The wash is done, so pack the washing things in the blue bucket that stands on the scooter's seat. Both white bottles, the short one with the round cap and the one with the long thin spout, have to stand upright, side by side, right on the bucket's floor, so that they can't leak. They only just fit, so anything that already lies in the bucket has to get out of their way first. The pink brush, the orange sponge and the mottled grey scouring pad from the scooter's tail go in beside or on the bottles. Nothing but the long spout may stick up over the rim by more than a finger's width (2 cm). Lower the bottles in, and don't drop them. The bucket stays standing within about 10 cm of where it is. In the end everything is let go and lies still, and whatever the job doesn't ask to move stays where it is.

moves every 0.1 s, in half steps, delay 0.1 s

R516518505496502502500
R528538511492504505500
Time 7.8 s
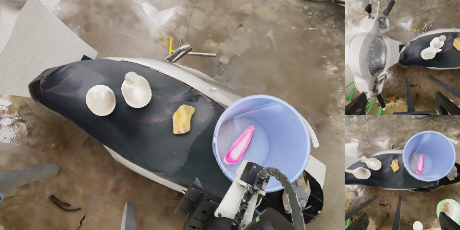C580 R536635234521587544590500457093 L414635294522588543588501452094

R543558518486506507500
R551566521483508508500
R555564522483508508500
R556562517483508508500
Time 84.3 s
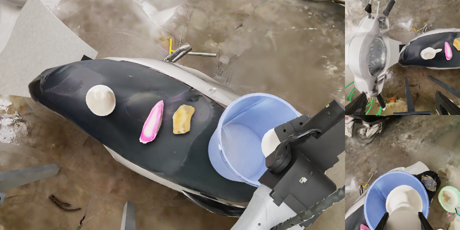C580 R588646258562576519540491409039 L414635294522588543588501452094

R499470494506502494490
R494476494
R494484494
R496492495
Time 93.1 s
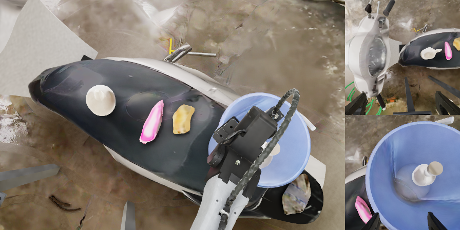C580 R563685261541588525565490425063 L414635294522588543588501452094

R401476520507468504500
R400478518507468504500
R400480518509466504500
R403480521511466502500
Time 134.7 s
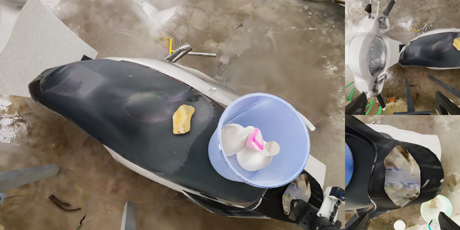C580 R627724209516595526587499451092 L414635294522588543588501452094

R506534520505500503500
R504532519505500503500
R504528519505500503500
R500522519505500503500
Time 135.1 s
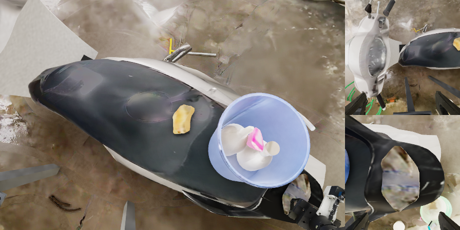C580 R628726209516595526587499452092 L414635294522588543588501452094

R501518517
R501518517
R501518517
R499516516
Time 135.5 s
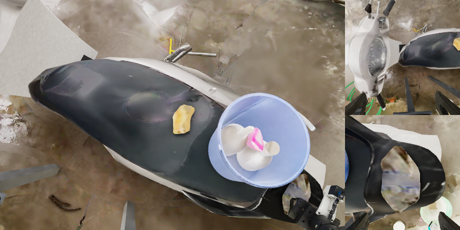C580 R628727210516595527588499452092 L414635294522588543588501452094

R498510511
R498502506
hold
R503496499
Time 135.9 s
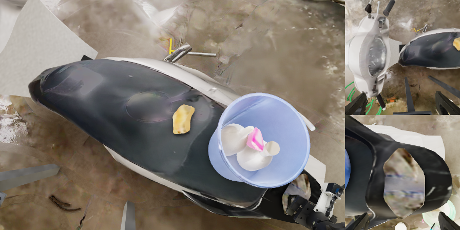C580 R628729211514595528587501452092 L414635294522588543588501452094

R501496498
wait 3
R506520506
R511542512
R515560517501500498500
R510574521501502498500
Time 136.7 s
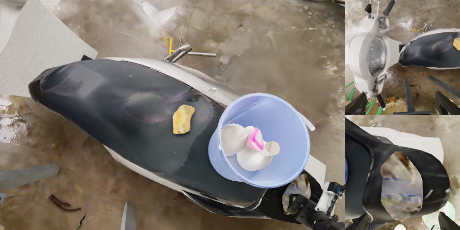C580 R630731212516594529587500451092 L414635294522588543588501452094

R505564518
R508546517
R508530513
R511522509
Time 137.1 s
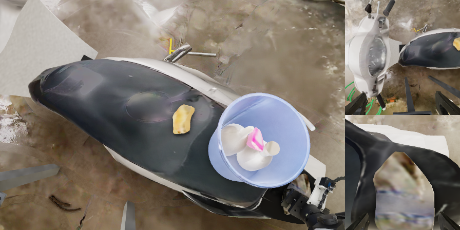C580 R630740215515594529587501451092 L414635294522588543588501452094

R509520508
R507522507
R503524507
R500526507
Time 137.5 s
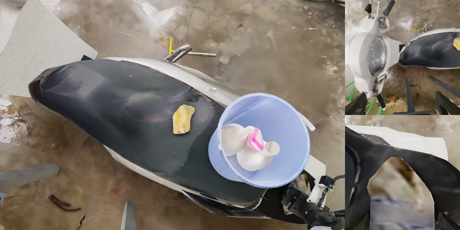C580 R632743216517594529587500451092 L414635294522588543588501452094

R499520504
R501514503
R499512502499500502460
R497512501499500502460
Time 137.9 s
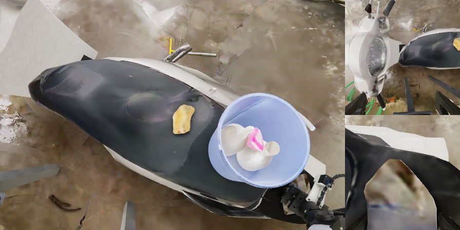C580 R632744216517594530587500451076 L414635294522588543588501452094

R496514499499500502460
R494514498498500503460
R496514499498500503460
R490480493
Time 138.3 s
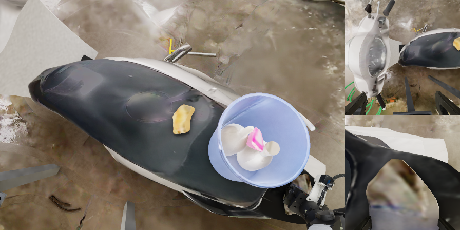C580 R632744217517594530587500451077 L414635294522588543588501452094

R484448487
R480408482496502502490
R483366479494502501490
R493322481494506494490
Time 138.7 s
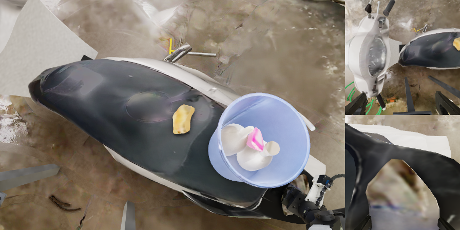C580 R628741216512595529587504450077 L414635294522588543588501452094

R507342485497506491490
R504338486495508490490
R492344490496510488490
R482334495495514485490
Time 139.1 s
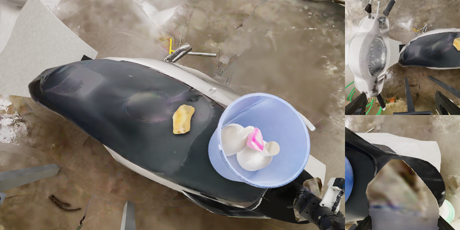C580 R630722215517595527585500448077 L414635294522588543588501452094

R487356498496510483490
R485344512500512478490
R481346519501514477490
R463348531501516479490
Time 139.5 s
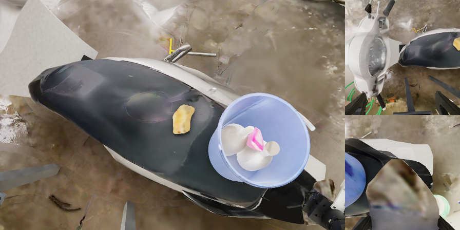C580 R627706216523594526583495445077 L414635294522588543588501452094

R462334544503518478490
R458348554500516481490
R452372552498518489490
R448406547494518498490
